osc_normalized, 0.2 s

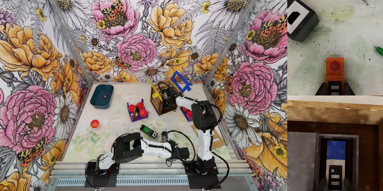R 486 -132 23, 47 18 -86, 40 -91 2, 24. L 122 -82 17, 49 3 -87, 8 -100 1, 23. Camera -138 63 879, 64 -1 -77, 0 -100 1

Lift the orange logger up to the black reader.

[0.000, 0.000, 0.000, 0.003, 0.005, 0.004, 0.62, -0.006, 0.000, 0.016, 0.000, 0.008, 0.000, 0.61]
